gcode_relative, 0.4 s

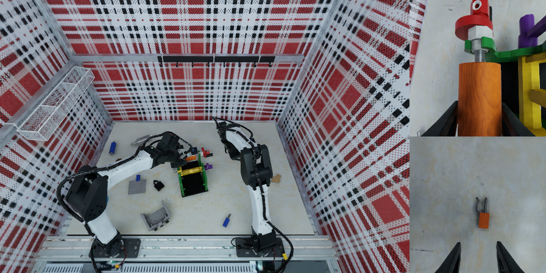R 430 -262 57, 9 -45 -89, -98 -20 0, 42. L 380 28 121, 47 -42 -77, -88 -22 -42, 48. Camera -124 -71 879, 65 0 -76, 0 -100 0

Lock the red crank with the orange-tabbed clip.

T1 G91 G1 X-0.1 Y0.2 Z0.1 A-0.2 B-0.1 C-0.7 S42.8
T2 G91 G1 X0.0 Y0.0 Z0.0 A0.0 B0.0 C0.0 S2.6
